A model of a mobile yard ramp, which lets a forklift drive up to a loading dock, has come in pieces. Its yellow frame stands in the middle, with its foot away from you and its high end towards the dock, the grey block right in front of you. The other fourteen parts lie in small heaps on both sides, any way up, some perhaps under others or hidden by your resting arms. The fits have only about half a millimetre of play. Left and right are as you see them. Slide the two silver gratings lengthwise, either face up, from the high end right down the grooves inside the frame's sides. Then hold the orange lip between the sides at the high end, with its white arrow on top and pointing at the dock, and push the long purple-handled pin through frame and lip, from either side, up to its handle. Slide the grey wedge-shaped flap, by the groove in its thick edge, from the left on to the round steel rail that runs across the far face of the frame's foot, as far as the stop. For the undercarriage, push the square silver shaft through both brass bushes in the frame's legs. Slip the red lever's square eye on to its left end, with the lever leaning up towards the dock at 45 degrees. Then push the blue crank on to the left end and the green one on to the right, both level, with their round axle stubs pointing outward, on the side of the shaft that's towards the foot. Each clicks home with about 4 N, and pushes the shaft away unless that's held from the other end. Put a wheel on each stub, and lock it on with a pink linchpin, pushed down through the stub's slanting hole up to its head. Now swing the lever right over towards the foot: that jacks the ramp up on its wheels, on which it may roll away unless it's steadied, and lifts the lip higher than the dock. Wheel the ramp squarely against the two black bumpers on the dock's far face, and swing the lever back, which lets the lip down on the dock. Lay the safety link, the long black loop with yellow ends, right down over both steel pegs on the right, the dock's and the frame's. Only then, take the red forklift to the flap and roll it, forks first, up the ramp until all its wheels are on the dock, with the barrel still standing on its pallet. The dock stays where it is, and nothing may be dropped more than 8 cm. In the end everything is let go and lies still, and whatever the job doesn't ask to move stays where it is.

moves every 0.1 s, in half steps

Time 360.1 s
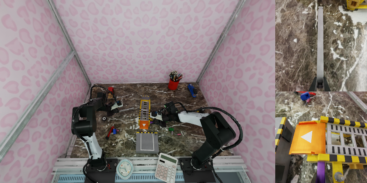C549 R525706348424565504507502600012 L456708376559578520523507403010

L523516464484556493491
L526518460482554492491
L529522455480544492491
L533522454480534492491
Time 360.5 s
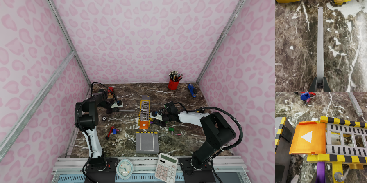C549 R525706348424565504507502600012 L457709377561579507501508400010

L537522453480526492491
L534522458480518492491
L529522463482512492491
L527524465482508492491
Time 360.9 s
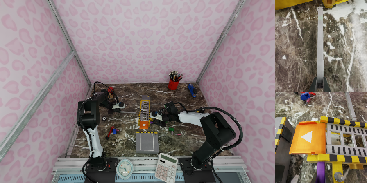C549 R525706348424565504507502600012 L460710376561579501492508401010

L523522466480506492491
L522522469480504492491
L518520469480502492491
L514516470482500494491
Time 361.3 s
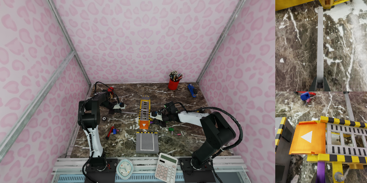C549 R525706348424565504507502600012 L461710375561579499490507401010

L514516470482500494491
L514516470482500494491
L512514473482500494491
L509512476484500493491
L506506482489500496491
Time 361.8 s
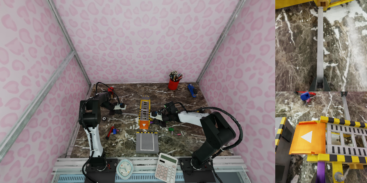C549 R525706348424565504507502600012 L463712373563577494489501401010

L504502489
L501500494
hold
hold
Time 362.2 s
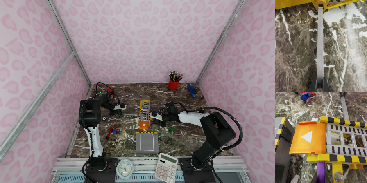C549 R525706348424565504507502600012 L463712372564577493490500401010

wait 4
L500498500
L500496500
L502496500
L504496499
L506496499
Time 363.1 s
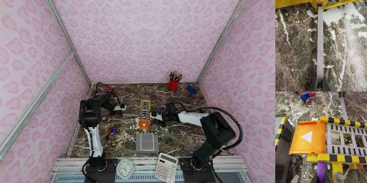C549 R525706348424565504507502600012 L463713371564577492489499401010

L506496501
L507494503
L507492505
L508492507
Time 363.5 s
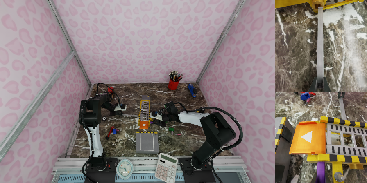C549 R525706348424565504507502600012 L464713370564577491489497401010

L508492507
L510492506
L510492506
L510490508
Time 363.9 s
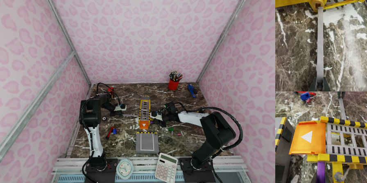C549 R525706348424565504507502600012 L464713370564577491490497401010

L510486510
L512486510
L513488512
L512490508506500499491
L511492504506500499491
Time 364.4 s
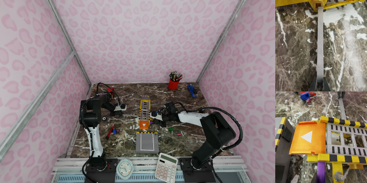C549 R525706348424565504507502600012 L464713370564577491490496401010

L511494504506500499491
L513492505506500499491
L514490507
L517490511
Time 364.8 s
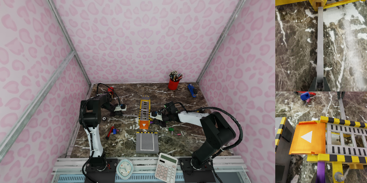C549 R525706348424565504507502600012 L464714370564577492491497400010

L518488508506502499491
L522488507506502499491
L520488508506502499491
L520488508506502499491
L520488508506502499491
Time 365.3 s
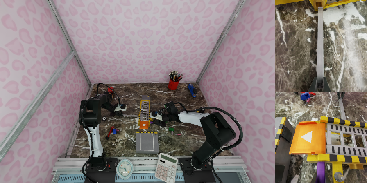C549 R525706348424565504507502600012 L464714370563577492491496400010

L520488508506502499491
L520486508508502498491
L520488508507502496491
L520488506505502497491
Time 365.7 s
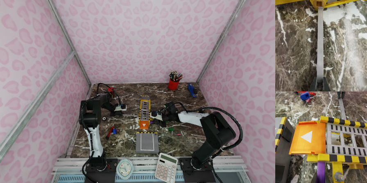C549 R525706348424565504507502600012 L464714370562578492491497400010

L520488506505502495491
L520490506505502495491
L520488506505502495491
L520488506505502495491
L520488506505502495491
L520488506505502495491
L520488506505502495491
L520488506505502495491
L516490507503502495491
L511490506
L507492505503500497491
L505494503
L500496502502500498491
L496498501500500500491
L495496503
L493494506502500498491
L493490508503502495491
L492488512505502495491
L492488512505502495491
L494488511505502495491
L494488510503500495491
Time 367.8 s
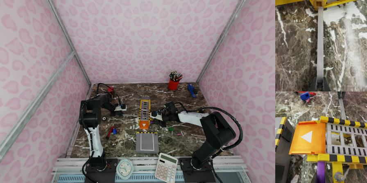C549 R525706348424565504507502600012 L464714370562578492491498400010

L494488511503500495491
L492490510
L492488510503500495491
L494492510
L497494505
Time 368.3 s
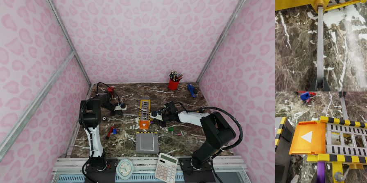C549 R525706348424565504507502600012 L464712371564577493490500401010

L497500503
L496504501
L496504501
L498506500
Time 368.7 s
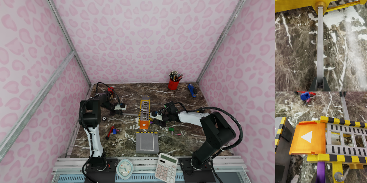C549 R525706348424565504507502600012 L464711371565576493490500401010

L498506500
L498506500
L498504500
L498504500
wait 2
L496502501
L494502501
L494502501
L494504501
L494504501
L492502502
L492502502
L494502501
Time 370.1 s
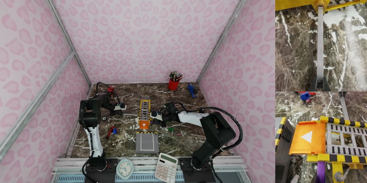C549 R525706348424565504507502600012 L464712371565576493490499400010

L494502501
hold
hold
L498502500
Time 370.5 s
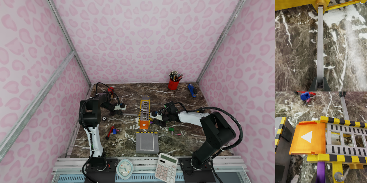C549 R525706348424565504507502600012 L464712371565576493490499400010

L498504500
L500504500
L504504501
L508502500
L510500500
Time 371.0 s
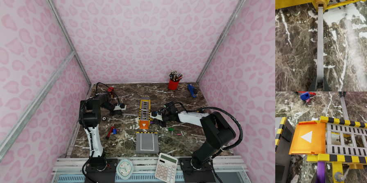C549 R525706348424565504507502600012 L463712371564576493490499401010

L510500500
L510500500
L512500497
L514500497
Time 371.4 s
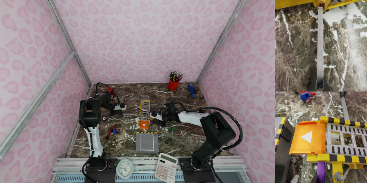C549 R525706348424565504507502600012 L463712372564576494490500400010

L513500495
L513498493
L512498491
L512498487
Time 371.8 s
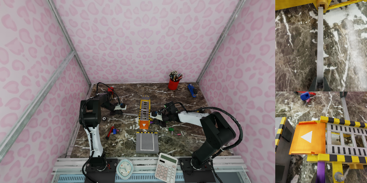C549 R525706348424565504507502600012 L464712372564576494490500400010

L510500488
L510500488
L511496494
L512492497
L511494495
L512494497
L513496495
L515498493
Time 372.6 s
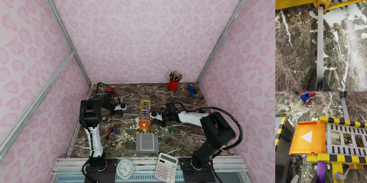C549 R525706348424565504507502600012 L464713372564577494490500400010

L517498494
L519496494
L519496492
L519496492
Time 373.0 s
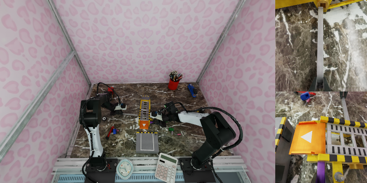C549 R525706348424565504507502600012 L464713372563577494491500400010

L519496492
L519494492
L518494490
L518494490
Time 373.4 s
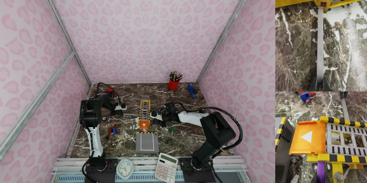C549 R525706348424565504507502600012 L464714372563578494492499400010

L519492492
L517490492
L517490494
L517492494
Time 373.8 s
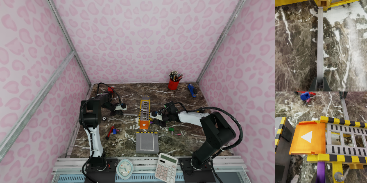C549 R525706348424565504507502600012 L464713372562578495492500400010

L517494492
L517494492
L517494494
L517494494
L517494494
L517494494
L517494494499504494491
L517494494
L513494495499502496491
L507494496
L503496497
L502496498500500498491
L498498498
L494498499
L493494497
L491490496499502496491
L490486494
L490484492499504494491
L490484492499504494491
L490484494499502494491
L491484496499502494491
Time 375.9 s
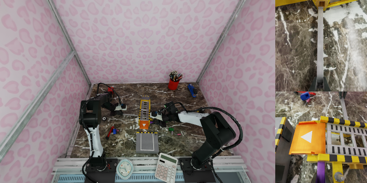C549 R525706348424565504507502600012 L464713371562578494491499400010

L491484496499502494491
L492484500
L493488506
L495492507
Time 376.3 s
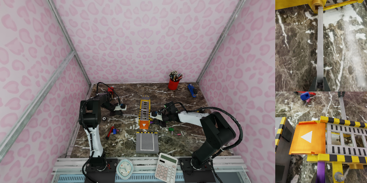C549 R525706348424565504507502600012 L464712370563577492489498401010

L497496507
L497500507
L497502507
L497502507
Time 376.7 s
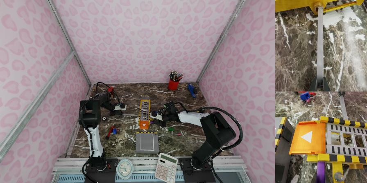C549 R525706348424565504507502600012 L464711370564576492489499401010

L497502505
L498504502
L498504502
L498504502
L498504502
L498504502
L498504500
L498504500
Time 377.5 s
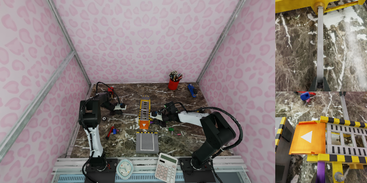C549 R525706348424565504507502600012 L464711371564576493489500401010

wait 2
L498504498
L498502498
L496502499
L496504499
L494504499500498502491
L494504499
L496504499
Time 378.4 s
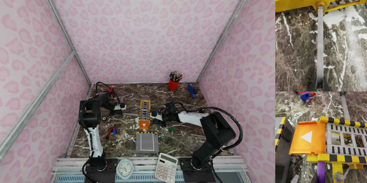C549 R525706348424565504507502600012 L464711372564576494490500400010

L497504497
L499504496
L499504494
L499504494
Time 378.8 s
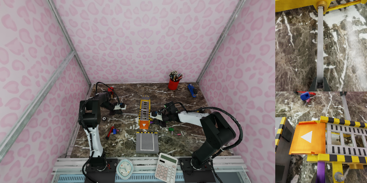C549 R525706348424565504507502600012 L464711372564576494490500400010

L499504494
L497502497
hold
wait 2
L498502498
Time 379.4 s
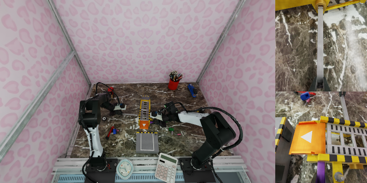C549 R525706348424565504507502600012 L463712371564576494490500400010

L502502498
L506500499
L508498500
L511496502
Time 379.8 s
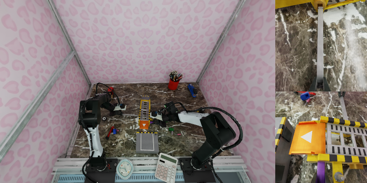C549 R525706348424565504507502600012 L463712371564577493491499400010

L511494502
L511494502
L513494501
L514494499
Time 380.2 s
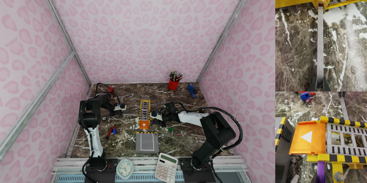C549 R525706348424565504507502600012 L464712371564577494492499400010

L514492499
L512492499
L511488504
L511488504
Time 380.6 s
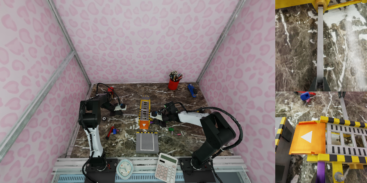C549 R525706348424565504507502600012 L464712371564577494492499400010

L511488506
L512488508
L511492502
L510494498
L509496496
L510496498
L510496500
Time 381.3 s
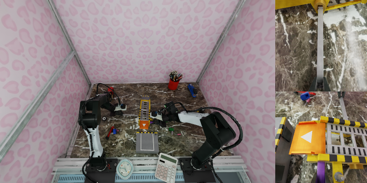C549 R525706348424565504507502600012 L464712370564577494492499400010

L511496504
L514494507
L516494507
L519494504
L517494504
L517494504
L517494504
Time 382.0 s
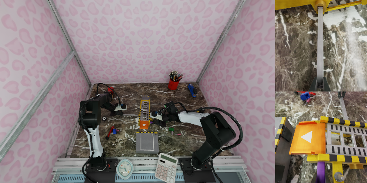C549 R525706348424565504507502600012 L465712370564577494492499400010

L515496505
L515496505
L513496503
L507496503
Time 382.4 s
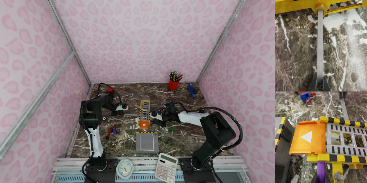C549 R525706348424565504507502600012 L467712371564577494491500400010

L498496502
L497496503
L498496502
L498498502
L498498500
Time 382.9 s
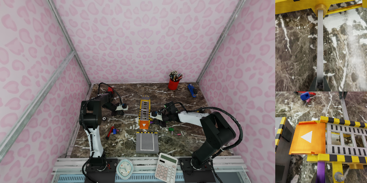C549 R525706348424565504507502600012 L467712371563577494491500400010

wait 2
L506500501500502498506
L512500499
L522500497500502498509
L530502498
